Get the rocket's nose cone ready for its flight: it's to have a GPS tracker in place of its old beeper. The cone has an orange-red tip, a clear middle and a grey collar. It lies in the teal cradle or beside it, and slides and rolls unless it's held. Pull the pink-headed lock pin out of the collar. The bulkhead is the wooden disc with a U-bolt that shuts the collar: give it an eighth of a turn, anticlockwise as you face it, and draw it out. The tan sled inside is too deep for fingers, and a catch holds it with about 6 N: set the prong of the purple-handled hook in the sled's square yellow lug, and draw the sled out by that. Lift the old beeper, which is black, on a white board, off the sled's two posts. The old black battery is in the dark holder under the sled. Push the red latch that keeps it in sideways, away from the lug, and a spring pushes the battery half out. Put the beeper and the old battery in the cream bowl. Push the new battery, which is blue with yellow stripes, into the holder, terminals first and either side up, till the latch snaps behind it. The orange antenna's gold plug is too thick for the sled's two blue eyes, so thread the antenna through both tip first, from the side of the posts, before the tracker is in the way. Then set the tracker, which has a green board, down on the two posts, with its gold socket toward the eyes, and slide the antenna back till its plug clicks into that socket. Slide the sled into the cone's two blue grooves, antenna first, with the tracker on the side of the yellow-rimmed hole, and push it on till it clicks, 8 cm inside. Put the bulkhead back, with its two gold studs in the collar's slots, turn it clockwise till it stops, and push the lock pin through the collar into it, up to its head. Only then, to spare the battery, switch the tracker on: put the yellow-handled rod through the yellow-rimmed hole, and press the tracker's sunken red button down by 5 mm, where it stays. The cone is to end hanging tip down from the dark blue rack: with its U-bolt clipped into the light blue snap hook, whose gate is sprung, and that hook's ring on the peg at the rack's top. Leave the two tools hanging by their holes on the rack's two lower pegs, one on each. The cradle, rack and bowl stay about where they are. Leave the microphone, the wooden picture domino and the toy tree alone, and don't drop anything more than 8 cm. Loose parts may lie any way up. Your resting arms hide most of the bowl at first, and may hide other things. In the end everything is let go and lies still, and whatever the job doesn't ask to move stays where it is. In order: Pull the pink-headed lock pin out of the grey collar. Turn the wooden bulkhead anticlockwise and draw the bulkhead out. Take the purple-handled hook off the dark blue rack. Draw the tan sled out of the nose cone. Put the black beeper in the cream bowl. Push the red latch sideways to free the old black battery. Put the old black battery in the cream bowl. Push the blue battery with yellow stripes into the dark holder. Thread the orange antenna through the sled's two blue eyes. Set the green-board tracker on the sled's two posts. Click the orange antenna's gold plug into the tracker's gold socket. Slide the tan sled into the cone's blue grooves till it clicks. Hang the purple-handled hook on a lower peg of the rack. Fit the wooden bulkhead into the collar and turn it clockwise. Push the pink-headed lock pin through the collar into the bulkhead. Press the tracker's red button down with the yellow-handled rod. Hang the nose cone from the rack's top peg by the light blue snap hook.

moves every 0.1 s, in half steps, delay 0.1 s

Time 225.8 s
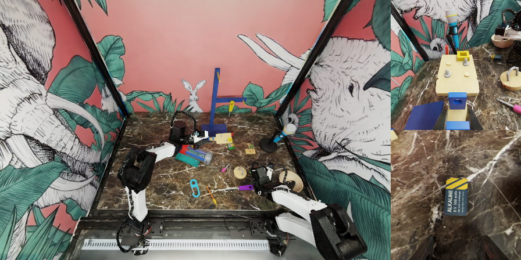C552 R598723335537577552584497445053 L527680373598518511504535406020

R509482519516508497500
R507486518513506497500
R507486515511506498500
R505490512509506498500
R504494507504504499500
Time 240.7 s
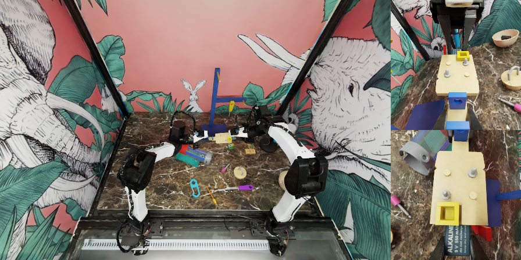C552 R556680376441577524491465593025 L526680374598518512505535406020

hold
hold
hold
R499500498500500500514
R499500498500500500512
R500500500500500500511
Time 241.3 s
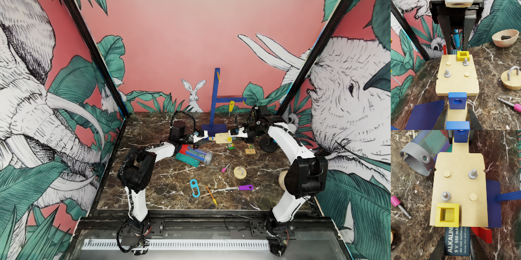C552 R556680376441577523491465593030 L526680374598518512505535406020

hold
hold
hold
R508504501499498514500
R514510498497494524500
R511510498497492524500
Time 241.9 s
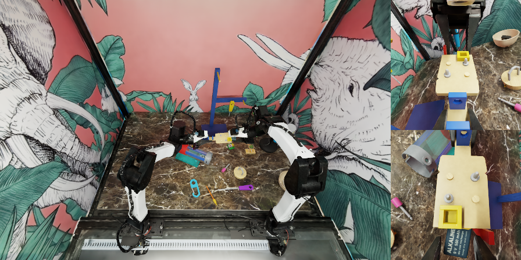C552 R556680375438576522491465593036 L526680374598518512505535407020

R517514496495492525500
R515512490492492525500
R515510487491492523500
R516508491493494522500
R515506493494494521500
